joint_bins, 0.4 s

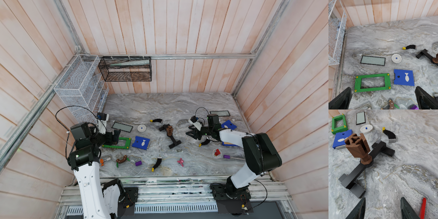R joints 13 94 44 5 -42 -28, 345 -111 81, 35 77 -54, 87 -48 -11, 49. L joints 23 46 60 -53 27 21, 248 327 275, 81 -14 -58, -18 -98 -1, 92. Camera -117 59 880, 63 -1 -78, -2 -100 0

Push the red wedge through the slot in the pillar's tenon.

127 111 131 92 175 144 110 128 128 128 128 128 128 255
